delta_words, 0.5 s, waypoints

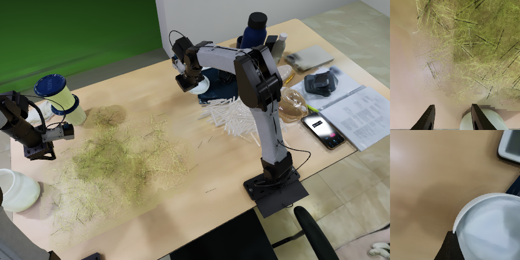R -40 677 630, -20 94 27, 80 0 59, 2. L -505 661 319, 2 100 -1, 47 -1 -88, 46. Camera 742, -1 85 52, 100 1 0

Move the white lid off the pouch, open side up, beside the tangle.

R left 83 down 15 near 22 ccw 5 close 2 L right 22 up 50 near 30 tipaway 9 ccw 25 tipright 2 open 1
